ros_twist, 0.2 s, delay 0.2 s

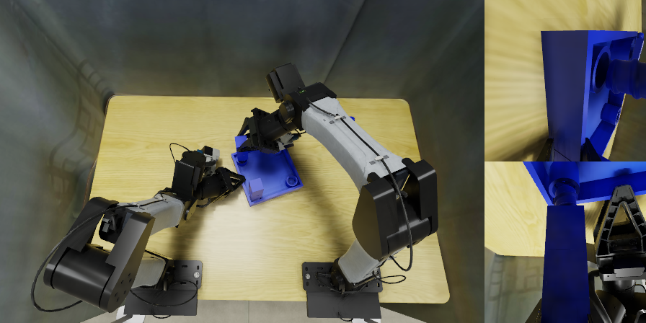R 313 32 142, -11 69 -71, -99 -15 1, 29. L 250 37 23, 33 -74 -58, 20 -54 81, 23. Camera 39 25 781, 33 1 -94, 1 -100 0

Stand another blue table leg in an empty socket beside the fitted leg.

right_twist: {linear: {x: 0.002, y: 0.002, z: -0.027}, angular: {x: 0.00, y: 0.00, z: 0.00}}
right_gripper: {position: 0.000}
left_twist: {linear: {x: -0.003, y: 0.002, z: -0.003}, angular: {x: 0.02, y: 0.03, z: -0.03}}
left_gripper: {position: 0.022}
